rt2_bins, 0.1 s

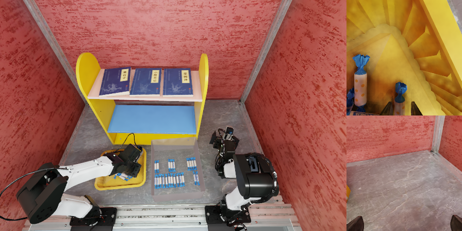R 372 -344 115, 95 -21 -23, -23 -97 -5, 93. L 216 144 28, 28 -13 -95, -40 -92 1, 20. Camera -118 -62 887, 63 0 -77, -1 -100 -1

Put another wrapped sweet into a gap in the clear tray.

0 128 128 128 128 128 128 0 128 128 128 128 128 128 198
